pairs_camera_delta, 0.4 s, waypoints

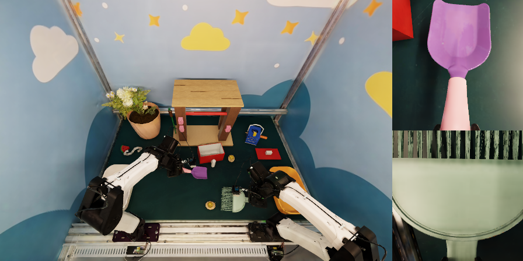R 259 328 761, -14 61 78, 17 -76 63, 22. L -71 203 824, 44 46 77, 6 84 -54, 22. Camera 884, 2 -64 -77

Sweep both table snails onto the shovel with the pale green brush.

R: position x=-1 y=+0 z=+0 rotation rx=+0.3 ry=-0.1 rz=+0.1 grip=-17 | L: position x=-5 y=+28 z=+3 rotation rx=-6.2 ry=+16.8 rz=-3.1 grip=-18
